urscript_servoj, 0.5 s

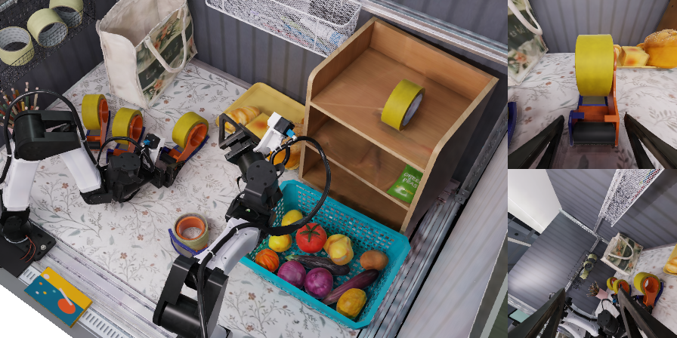R joints 7 78 48 45 -50 70, 366 -127 350, 52 83 19, 53 -14 -84, 71. L joints -38 117 31 67 -30 -11, 388 115 33, 96 -9 -28, -9 -100 1, 80. Camera -249 -593 1248, 49 33 -81, 55 -83 -1
servoj([0.1300, 1.3630, 0.8414, 0.7898, -0.8667, 1.2210]) # right
rq_move(53) # right
servoj([-0.6631, 2.0436, 0.5351, 1.1668, -0.5293, -0.1965]) # left
rq_move(29) # left

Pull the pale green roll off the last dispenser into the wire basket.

rq_move(51) # right
servoj([-0.7372, 1.8462, 0.4592, 0.9795, -0.5898, -0.2348]) # left
rq_move(28) # left
